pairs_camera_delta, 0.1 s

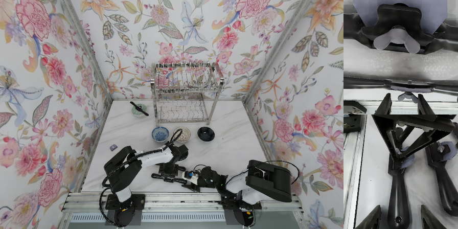R 72 378 817, -83 20 52, 20 -77 61, 51. L -21 356 811, -6 79 61, 99 12 -5, 35. Camera 887, 1 -62 -78

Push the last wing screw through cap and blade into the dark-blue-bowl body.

R: position x=+0 y=-14 z=-22 rotation rx=+0.1 ry=-1.2 rz=-0.5 grip=+1 | L: position x=-1 y=-22 z=-27 rotation rx=+0.3 ry=+0.9 rz=-0.5 grip=-1
